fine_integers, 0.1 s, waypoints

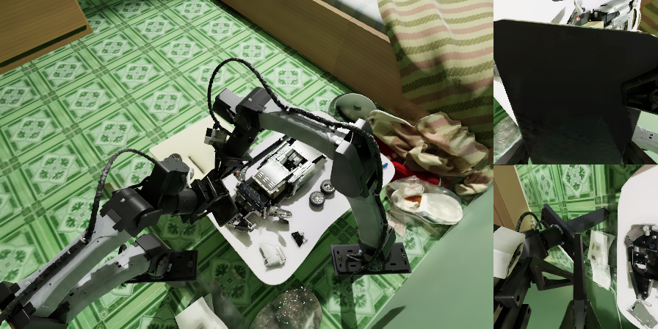R 189 117 448, -45 54 -71, 31 -65 -69, 9. L 128 123 427, 30 -64 -70, 31 -63 71, 77. Camera -181 34 1121, 52 1 -86, -3 -100 -3
18911,11691,44764,-23236,-6189,4203,855,12759,12318,42738,23040,5244,2141,7720

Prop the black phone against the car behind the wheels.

18925,11688,44577,-23188,-6112,4311,0,12668,12400,42553,23096,5307,2101,3572
